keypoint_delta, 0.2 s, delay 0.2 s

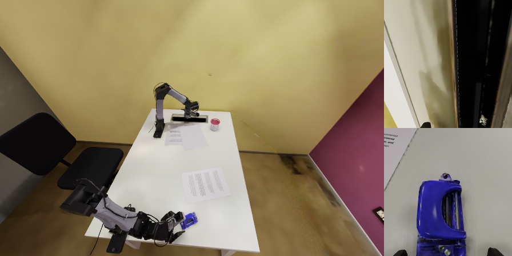R -62 855 209, 72 62 30, 39 -1 -92, 71. L -45 854 1153, -4 88 47, -14 46 -88, 27. Camera 898, 0 66 75, 100 0 0

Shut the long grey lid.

R476437492489505508495510501 L502522482521489527513485515
